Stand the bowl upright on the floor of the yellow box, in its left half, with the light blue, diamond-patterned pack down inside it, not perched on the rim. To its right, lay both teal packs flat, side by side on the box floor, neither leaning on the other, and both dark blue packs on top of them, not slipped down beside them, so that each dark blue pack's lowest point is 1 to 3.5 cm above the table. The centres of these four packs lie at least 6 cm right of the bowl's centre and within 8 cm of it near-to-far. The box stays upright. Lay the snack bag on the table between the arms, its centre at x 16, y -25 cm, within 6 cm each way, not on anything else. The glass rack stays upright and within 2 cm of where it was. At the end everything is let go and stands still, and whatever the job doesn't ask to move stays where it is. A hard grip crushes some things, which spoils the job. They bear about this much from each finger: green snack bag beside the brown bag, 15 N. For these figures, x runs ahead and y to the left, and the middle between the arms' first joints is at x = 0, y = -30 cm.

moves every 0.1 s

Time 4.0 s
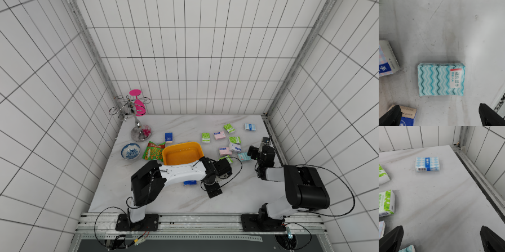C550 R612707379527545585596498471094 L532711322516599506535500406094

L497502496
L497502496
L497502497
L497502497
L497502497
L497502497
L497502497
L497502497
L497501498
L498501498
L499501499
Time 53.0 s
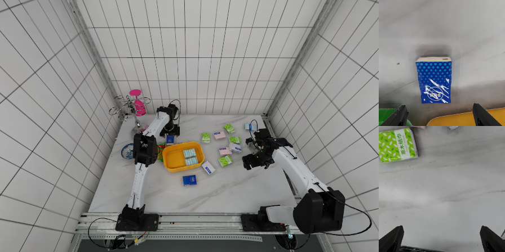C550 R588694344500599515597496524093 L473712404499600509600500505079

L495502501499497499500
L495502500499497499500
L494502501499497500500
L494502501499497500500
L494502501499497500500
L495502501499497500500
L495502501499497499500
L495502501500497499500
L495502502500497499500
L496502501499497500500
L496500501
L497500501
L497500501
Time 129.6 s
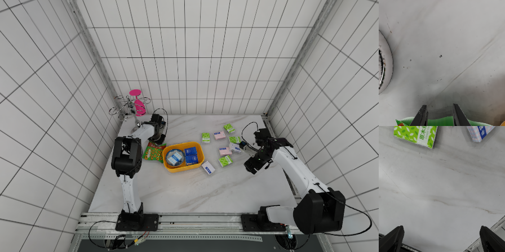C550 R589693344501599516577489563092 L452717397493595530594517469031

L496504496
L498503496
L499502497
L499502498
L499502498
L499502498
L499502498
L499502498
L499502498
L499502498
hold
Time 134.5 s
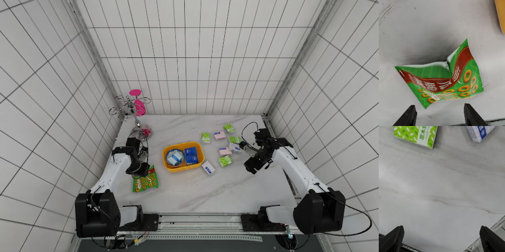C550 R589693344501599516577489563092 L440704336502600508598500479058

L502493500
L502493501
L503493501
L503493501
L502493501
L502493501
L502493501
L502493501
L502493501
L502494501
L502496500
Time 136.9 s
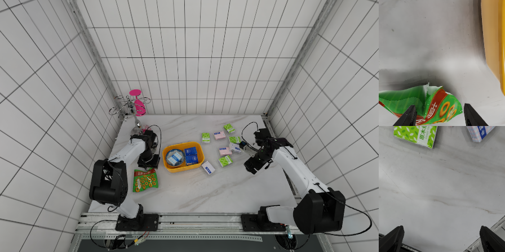C550 R589693344501599516577489563093 L451711347501600494600498491058

L498534498499496501500
L498528499
L498520500
L498515499
L498511497
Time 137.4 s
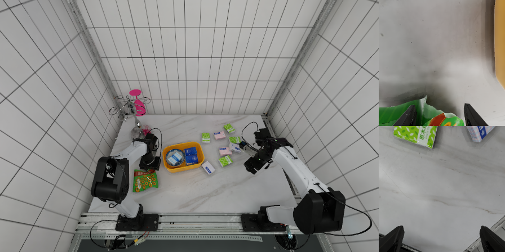C550 R589693344501599516577489563093 L451717348501600496600498493058

L498510495497499501500
L497510493496499502500
L497510493496499502500
L497510493496499501500
L497509493497499501500
L497509493497499501500
L498509493497499501500
L497509493497499501500
L497509492496499501500
L497509492496499501500
L497509492496499501500
L497509492496499501500
L497509492496499501500
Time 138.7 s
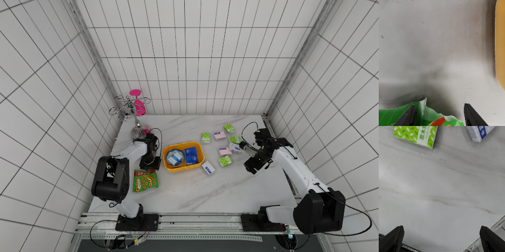C550 R589693344501599516577489563093 L451718348501600496600499493058

L497508493497499501500
L498506495
L499502498
hold
hold
L499501500500500501495
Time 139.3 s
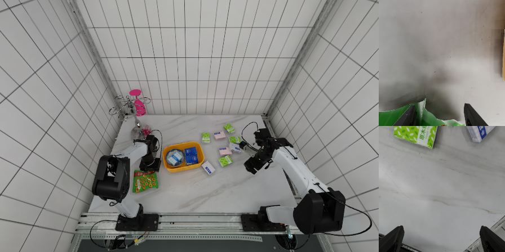C550 R589693344501599516577489563093 L450720346501600494600499494057

L499501500500500501495
L499501500500500501495
L499501500500500500495
L499501500500500500495
L499501500500500500495
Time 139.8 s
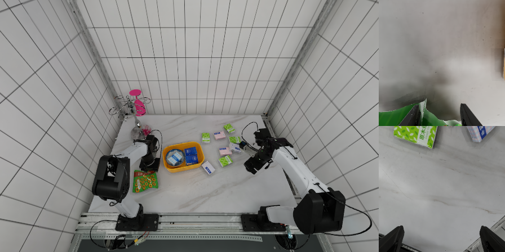C550 R589693344501599516577489563093 L450720346500600494600499494049

L500501500500500500495
L500501500500500500495
L500500499500500500495
L500500499500500500495
L500500499500500500495
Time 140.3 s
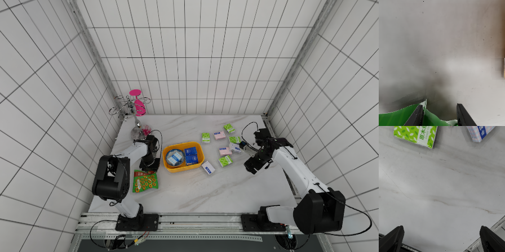C550 R589693344501599516577489563093 L450720346500600494600499494040

L500500500500500500495
L500500500500500500495
L500500500500500500495
hold
L499500500500500500508
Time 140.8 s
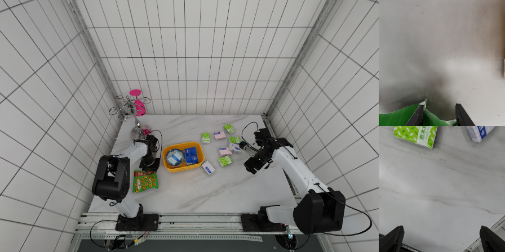C550 R589693344501599516577489563093 L450720346500600494600499494038

hold
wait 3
L500492500
L500485500
L510472497500503500500
L521459495501506500500
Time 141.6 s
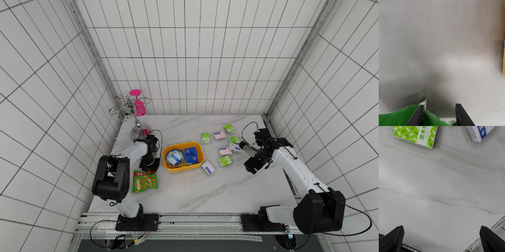C550 R589693344501599516577489563093 L451717346500600492600500493037

L542452489502512500500
L556451481501516499500
L565457474499518500500
L567462472498517500500
L568469471498517500500
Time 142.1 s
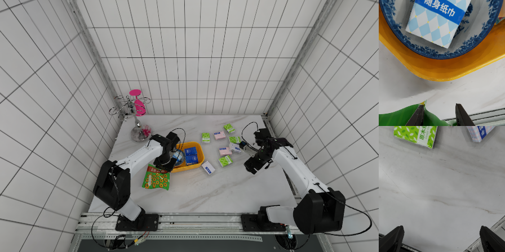C550 R589693344501599516577489563093 L476702340499600496594500465037

L569476471498517500500
L570489471497517501500
L571496472497518501500
L568503474498517500500
L566508477498516499500
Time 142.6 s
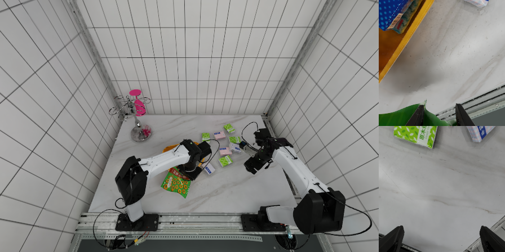C550 R589693344501599516577489563093 L506700329496600495579501439038

L551515482499512499500
L540520488499509499500
L523519494500504498500
L515515499500501497500
L510507501500500496500
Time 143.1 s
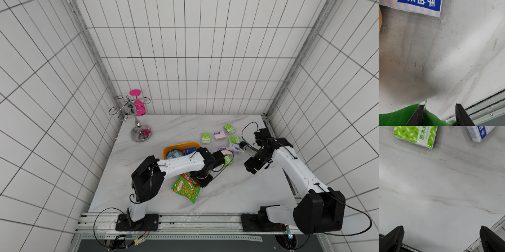C550 R589693344501599516577489563093 L517708325494600495573501431038

L506504499
L504502498
L503501498
L502501497
L501501498
L501501498
L501501497
L501501497
L501501497
L501501497
L501501497
L501501497
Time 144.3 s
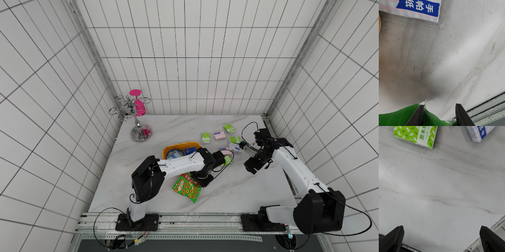C550 R589693344501599516577489563093 L518709325496600496573500431038

L501501498
L501501498
hold
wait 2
L500508499
L500516499
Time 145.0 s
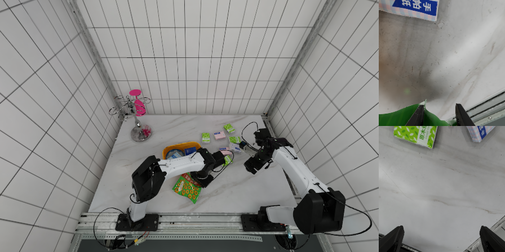C550 R589693344501599516577489563093 L518710325496600495573499431038

L500524500
L502528501
L504524502
L505519503
L506510503502500497500
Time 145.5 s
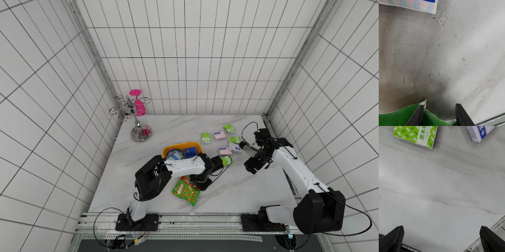C550 R589693344501599516577489563093 L517720324494600494573500431038

L505504503502500498500
L504501502
L504501502
L504501502
L504501502
L504501502
L504501502
L504501502
L504501502
L503501502
L502501502
L502501502
L502501501
L502501501
L502501501
L502501501
L502501501
L502501501
L501501501
L501501501
hold
L501501501
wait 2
L501501501500500499518
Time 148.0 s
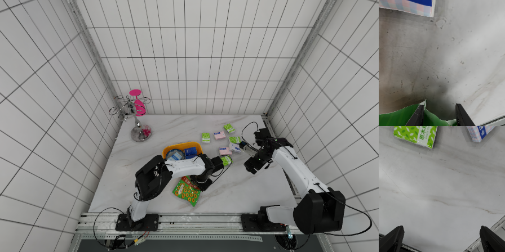C550 R589693344501599516577489563093 L518720324495600494573500432038

L501500501500500499518
L500499501500500500511
L496498499
L495498498
L494498498
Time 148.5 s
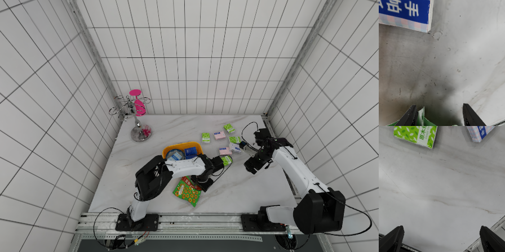C550 R589693344501599516577489563093 L520721325499600496573499432055

L494491497498500503500
L494484498498500503500
L493469498498500503500
L493454498
L476446489
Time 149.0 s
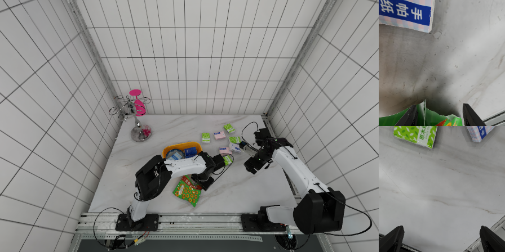C550 R589693344501599516577489563093 L520718325497600496573499432055

L457443478
L441447469
L436456466498500503500
L443469470498500504500
L450476474498500504500
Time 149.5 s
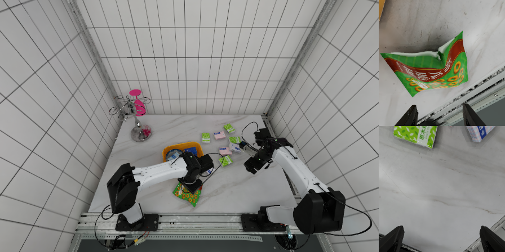C550 R589693344501599516577489563093 L505702317499600497573498432055

L462481480498500504500
L470484484498500503500
L479487489498500503500
L484490492498500503500
L487491494
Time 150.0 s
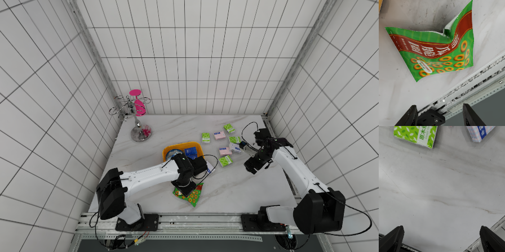C550 R589693344501599516577489563093 L497699313498600496573499432055

L488492495
L489492495
L489492495
L489491495
L489491495
L489491495
L489492495
L489491495
L491492496
L492493496
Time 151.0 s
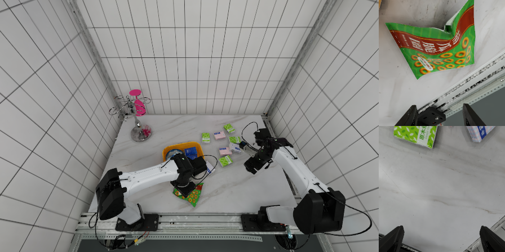C550 R589693344501599516577489563093 L496698312497600496573499432055

L493493497
L493493497
L493493497
L493493497
L493493497
L494494498
L496496499
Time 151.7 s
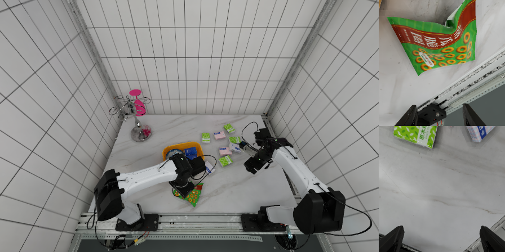C550 R589693344501599516577489563093 L494697311496600495573500432055

L499498500
hold
hold
hold
hold
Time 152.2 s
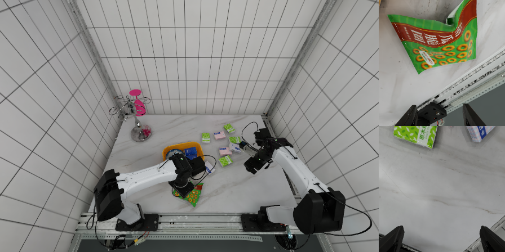C550 R589693344501599516577489563093 L494697311495600495573500432055

hold
hold
L501499500
hold
hold
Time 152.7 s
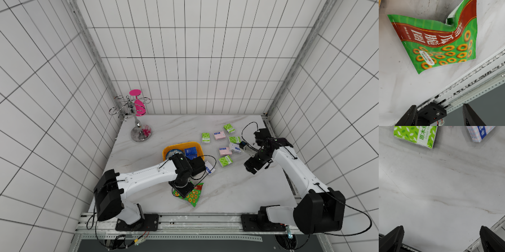C550 R589693344501599516577489563093 L494697311495600495573500432055

hold
hold
hold
hold
hold
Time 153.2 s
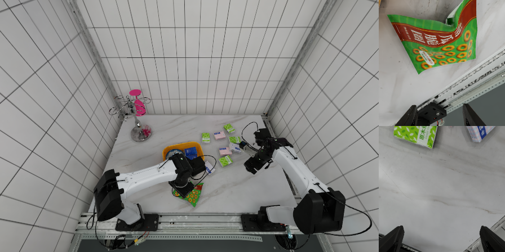C550 R589693344501599516577489563093 L494697311495600495573500432055

done
